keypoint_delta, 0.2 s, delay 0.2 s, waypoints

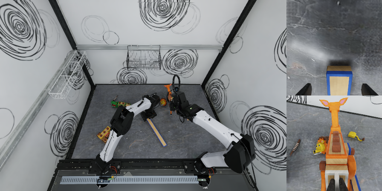R 225 667 497, 2 62 78, 98 -15 10, 5. L 47 856 459, 0 100 -1, 88 0 47, 64. Camera 886, 0 77 64, 100 -1 0

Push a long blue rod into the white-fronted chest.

R500499500506498501496500500 L499512503505498506497500502
